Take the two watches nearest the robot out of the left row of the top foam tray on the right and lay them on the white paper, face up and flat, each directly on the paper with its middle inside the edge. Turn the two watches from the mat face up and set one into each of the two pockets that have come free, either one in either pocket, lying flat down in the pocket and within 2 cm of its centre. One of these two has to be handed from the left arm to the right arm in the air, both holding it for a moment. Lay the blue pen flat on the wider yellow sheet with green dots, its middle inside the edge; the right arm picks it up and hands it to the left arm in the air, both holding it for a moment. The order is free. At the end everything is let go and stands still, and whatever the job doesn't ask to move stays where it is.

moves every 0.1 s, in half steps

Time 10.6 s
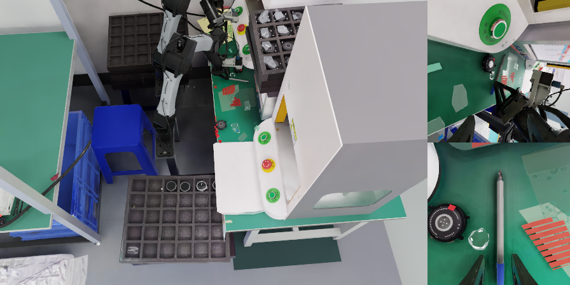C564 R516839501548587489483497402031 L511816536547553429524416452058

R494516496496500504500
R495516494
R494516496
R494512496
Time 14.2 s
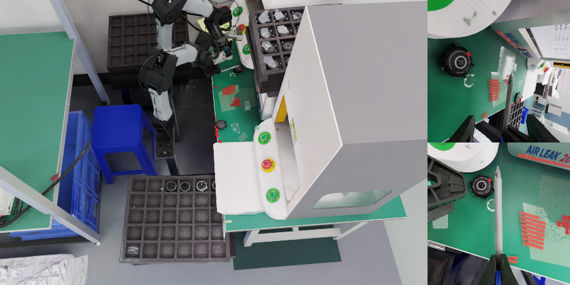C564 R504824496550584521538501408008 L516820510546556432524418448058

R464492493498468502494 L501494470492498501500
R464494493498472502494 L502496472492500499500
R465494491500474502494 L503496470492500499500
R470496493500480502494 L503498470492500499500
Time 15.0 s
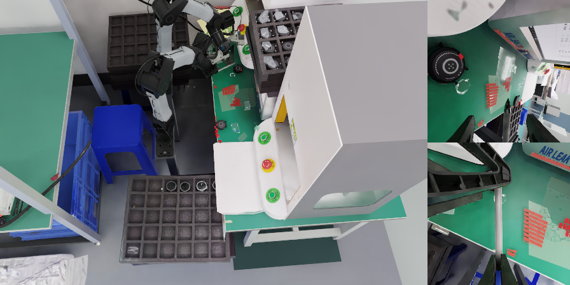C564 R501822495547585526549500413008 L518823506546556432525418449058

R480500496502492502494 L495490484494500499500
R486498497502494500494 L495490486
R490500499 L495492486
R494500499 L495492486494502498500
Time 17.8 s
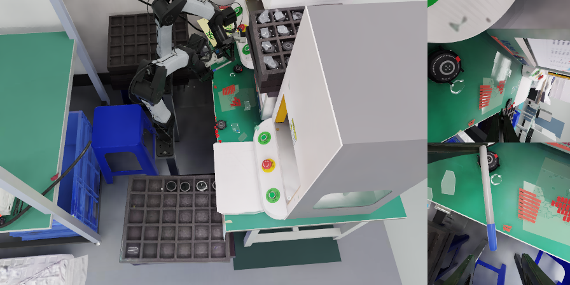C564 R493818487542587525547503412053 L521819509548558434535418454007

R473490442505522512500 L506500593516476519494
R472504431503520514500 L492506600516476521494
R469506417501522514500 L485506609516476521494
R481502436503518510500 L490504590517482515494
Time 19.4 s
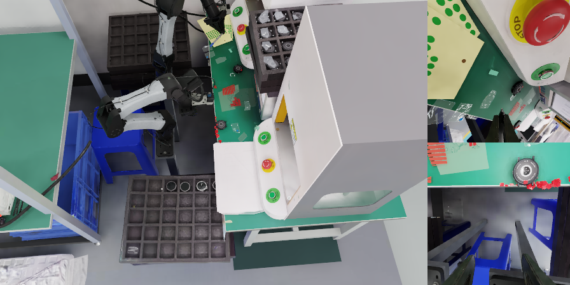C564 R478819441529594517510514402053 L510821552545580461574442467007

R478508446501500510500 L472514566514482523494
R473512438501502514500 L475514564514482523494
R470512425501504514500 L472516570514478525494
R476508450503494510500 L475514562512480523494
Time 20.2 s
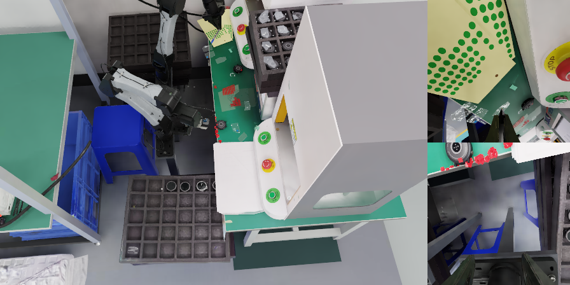C564 R471822420520597513494515401053 L506825561536588470587456477007

R498500506504480498500 L485504537511492511494
R496500506504490500500 L487502535509494509494
R496500506504496502500 L487500535509496507494
R496500504 L489500533509496507494
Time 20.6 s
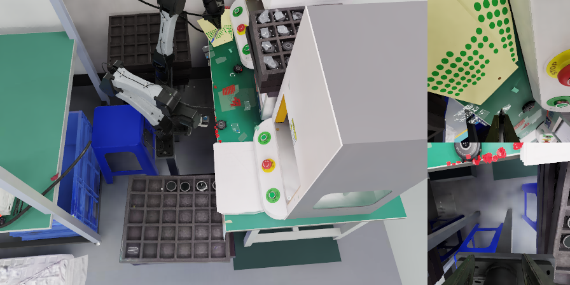C564 R471822420520597515501515401053 L506825564535589473588458478007

L488502525507496507494
L493502513506498504494
L496502506
hold
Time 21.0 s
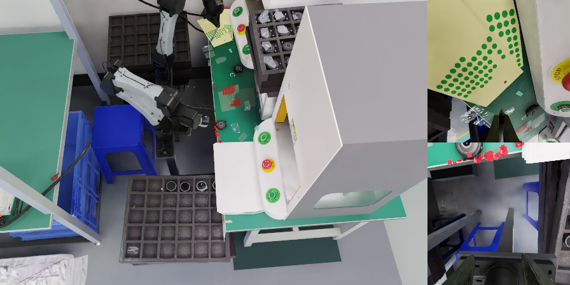C564 R471822421519597516501516401053 L505825566533591475590461478007

hold
hold
hold
hold
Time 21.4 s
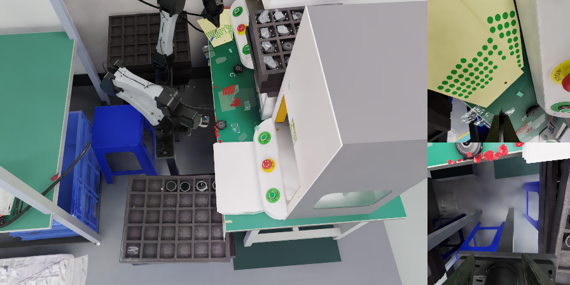C564 R471822421519597516501516401053 L505825566533591476590462478007

hold
R502500480500504504500 L501504510502494504494
R501500460501508508500 L502508520503488510494
R503498436501510510500 L501514530505480516494
R507492418497508508500 L501518534506476523494
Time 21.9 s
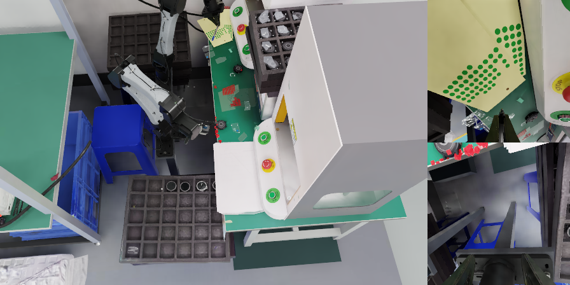C564 R470823415513597519488521403053 L505826570531593480593466483007

R510490425494502503500 L502516528506478521494
R503494420490498503500 L500514524506480521494
R495496413490498505500 L502514518506480519494
R490496401489500507500 L505514514508480521494
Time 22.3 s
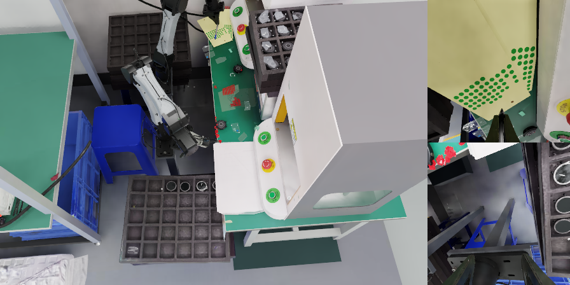C564 R470823405510597521481523404053 L504828574525596485596474493007

R493496421489498507500 L505512508507486517494
R482498424489498507500 L505512508507486517494
R473498419489502509500 L505514510506484519494
R466502407489504511500 L505516510506482521494
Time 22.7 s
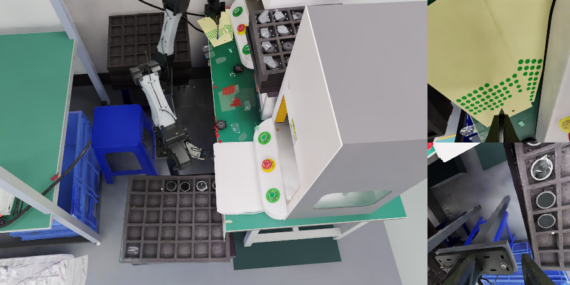C564 R467824392507598521475522406053 L504830576517598490599483502007

R472500425489500509500 L504512504507486517494
R467514435491500511500 L502514504506484519494
R461528435491504513500 L502516504508480521494
R457536436493506515500 L502518504508480521494
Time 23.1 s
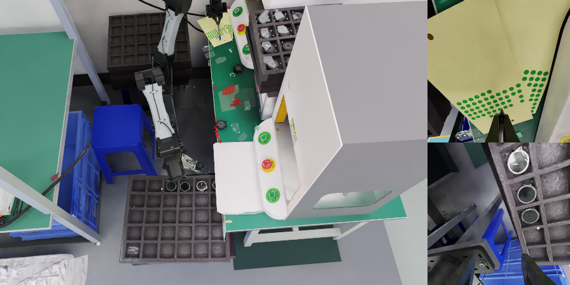C564 R463828382504598520469520407053 L504832578510599494599491510007

R460548446495508518500 L502524502508480521494
R464560455494510520500 L502524504508480521494
R472546472496508518500 L502518502507486517494
R473550492502512520500 L502520500505492510494
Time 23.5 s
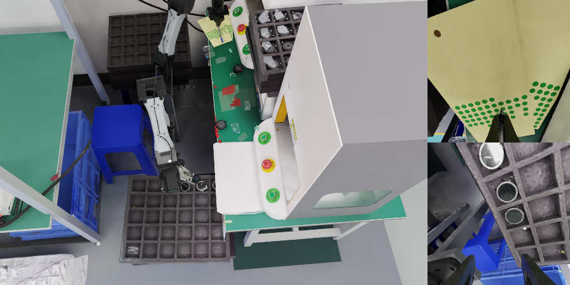C564 R459836375499598517463516408053 L504836578502600497598499519007

R474556496502518522500 L502522500503496506494
R476564500504522524500 L502520496501500506494
R475560506504524526500 L499518490499502508494
R479550506504524528500 L497514488499502506494
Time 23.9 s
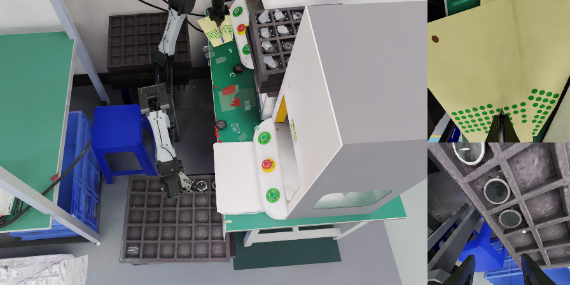C564 R457845373494598519454514412053 L505837579502600499598499521007

R482544504502526528500 L499510488499502506494
R486540505502524528500 L499510486499502506494
R486536505500524528500 L497510486498504506494
R488532505500524528500 L497510486498504506494
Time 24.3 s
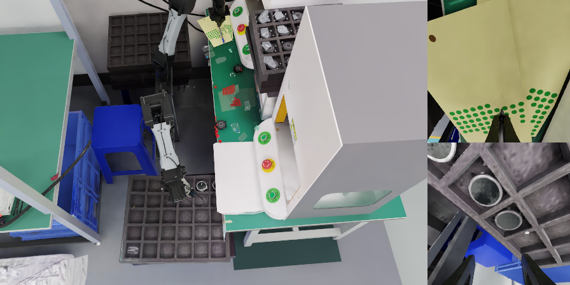C564 R455852374484596524441511420053 L505837579501600500598499521007

R488530501498524528500 L495510490
R490528499498520524500 L493508491
R493524493494514520500 L495506494
R495518490493510515500 L496504498
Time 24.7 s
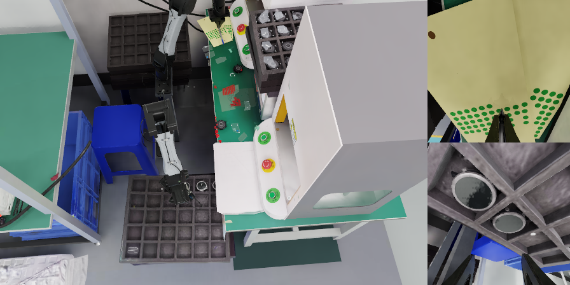C564 R454857375479594528432506427053 L505838579500600499598500520007

R497516488493506511500
R497518490495502510500
R497518490495498508500
R497514490495498508500
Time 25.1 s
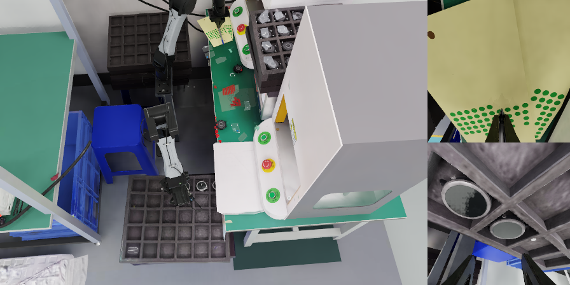C564 R454859375478593528430505429053 L505838578499600499598501520007

R497508492495496508500
R497504492495496508500
R497502492495496508500
R497502492496496506500
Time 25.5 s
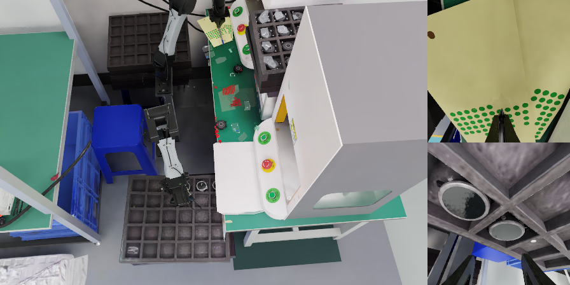C564 R454860374477593528430504429053 L505838578499600499598501520007

R497502492496496506500
R499502494496498506500
R498502496
hold
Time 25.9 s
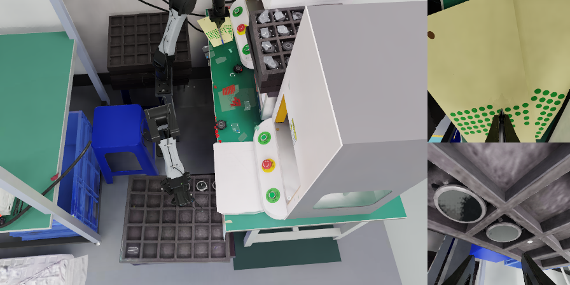C564 R454860374474593526431501428053 L505838578499600499598501520007

hold
hold
hold
hold
R498506500 L500508500
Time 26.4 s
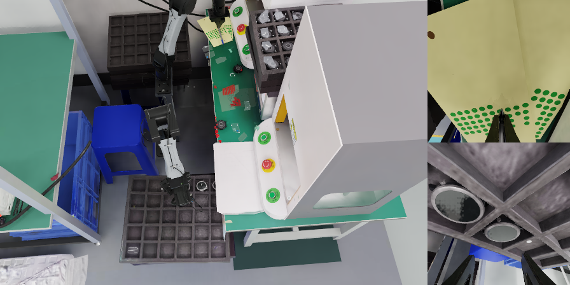C564 R454860373474593526430500428053 L505838578499600499598501520007

R496512500 L500514500498500502494
R496510504 L500516498
R492510505 L500510500
R490514505
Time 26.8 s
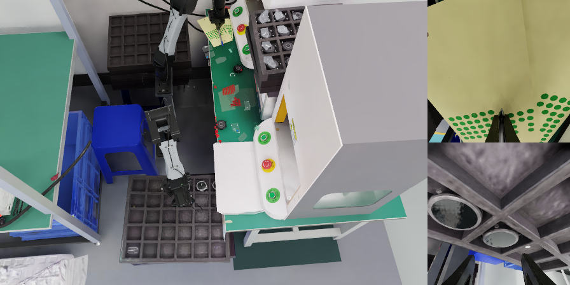C564 R454862372474594524431500428053 L504841578498600497598503520007

R489514507 L504498504
R487514511 L504498502
R485514511 L504498504
R485512513 L502498502
